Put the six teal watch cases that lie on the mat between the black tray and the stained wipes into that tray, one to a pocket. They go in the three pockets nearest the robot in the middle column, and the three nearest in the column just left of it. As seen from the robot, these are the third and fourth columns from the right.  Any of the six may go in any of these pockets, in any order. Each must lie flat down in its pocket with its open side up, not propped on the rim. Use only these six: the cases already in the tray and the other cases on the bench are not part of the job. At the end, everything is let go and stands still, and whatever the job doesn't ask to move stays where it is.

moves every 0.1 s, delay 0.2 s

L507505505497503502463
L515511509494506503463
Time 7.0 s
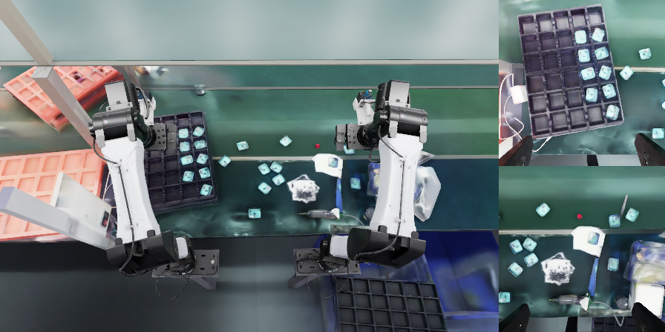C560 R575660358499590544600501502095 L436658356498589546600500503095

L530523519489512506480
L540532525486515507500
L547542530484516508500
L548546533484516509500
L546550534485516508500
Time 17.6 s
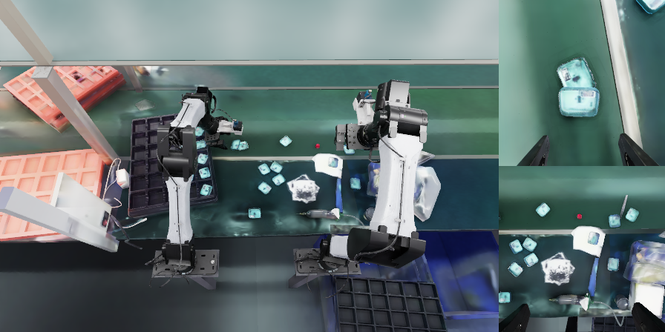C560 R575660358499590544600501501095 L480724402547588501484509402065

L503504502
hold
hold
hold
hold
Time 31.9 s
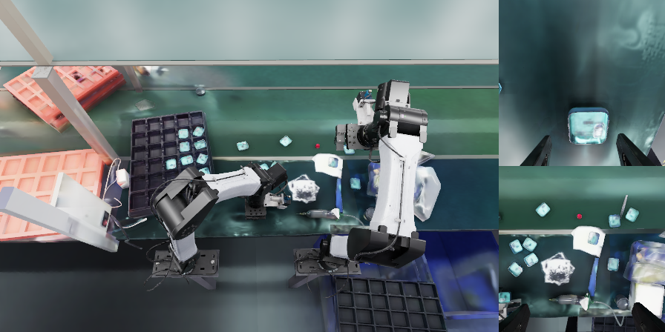C560 R575660358499590544600501501095 L505729330498600500502500400061

hold
hold
hold
hold
L500501499
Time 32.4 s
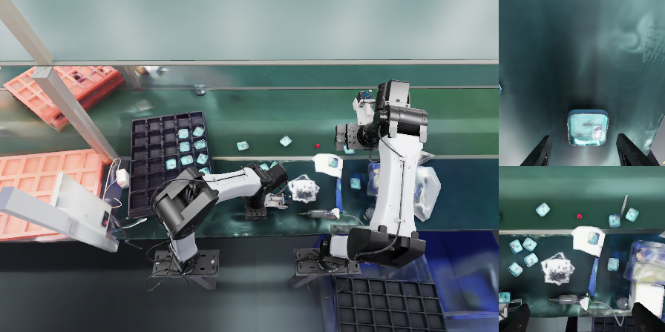C560 R575660358499590544600501501095 L506729330499600500503500400061

L500504497500501499500
L499505497
L500505498
L502505500
L502507501
L501509501
L501507500
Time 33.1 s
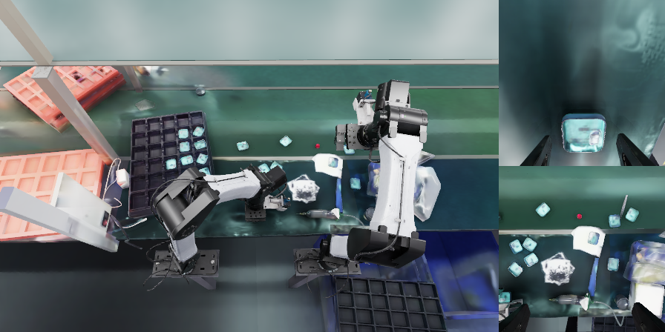C560 R575660358499590544600501501095 L505731329499600500502500400061

L501506500
L500504500
L499504500
L499504499
L499504499
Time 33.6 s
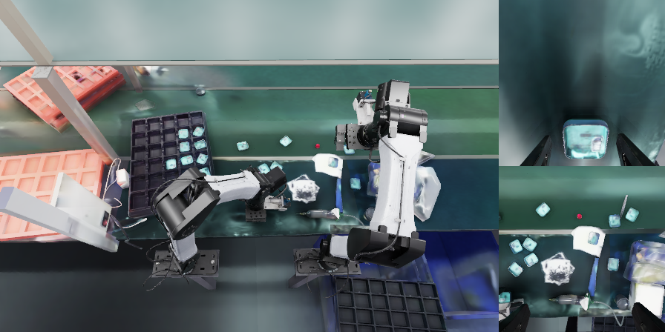C560 R575660358499590544600501501095 L506732329500600501502501400061

L499504499
L499502500
hold
hold
hold
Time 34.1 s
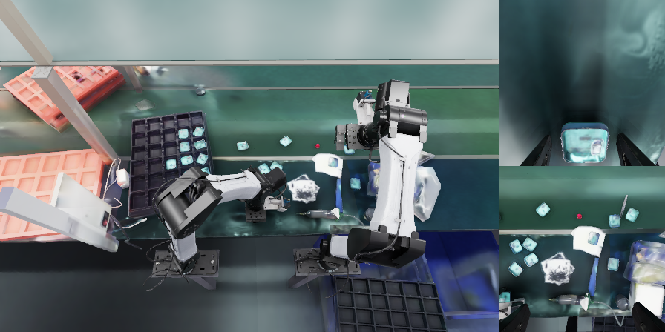C560 R575660358499590544600501501095 L506733329499600500502500400061

L500500500500501500460
L500500500500501500460
L500500500500500500460
L499500500500500500464
L500500500500500500464
L500500500500500500464
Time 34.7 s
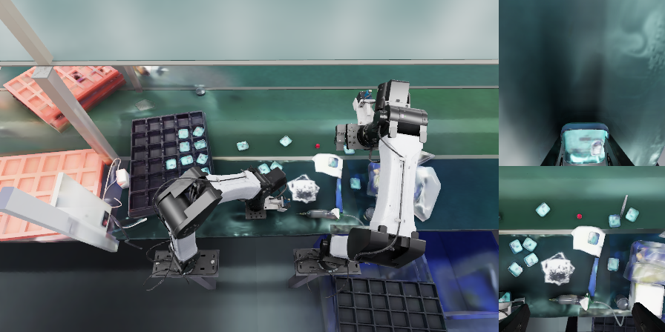C560 R575660358499590544600501501095 L506733329499600500502500400037

L500487500
L500474500
L498457501
L499443504
L483441510
L465448514500498500490
L440463521499496502490
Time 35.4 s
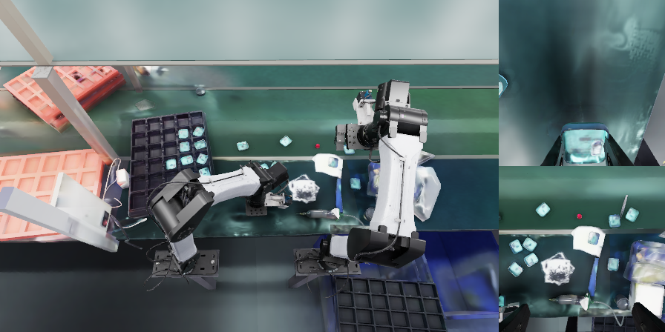C560 R575660358499590544600501501095 L506721330501600501501501400037

L429472525499497502490
L425481527500499501490
L424489524499501502490
L425494523499502502490
L427495525499503501490
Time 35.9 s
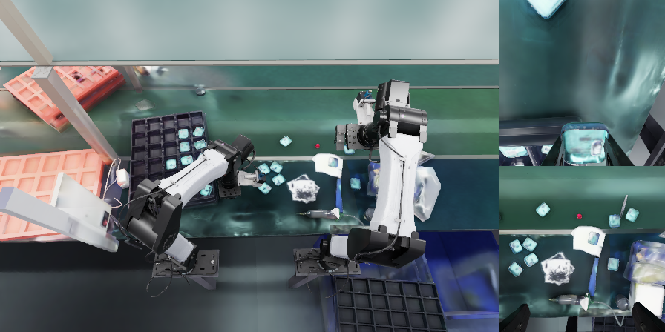C560 R575660358499590544600501501095 L478711342500600501514501401037

L427498526500504501490
L428501528500504501490
L432505531501504500490
L434508535502504500490
L445510532503505500490
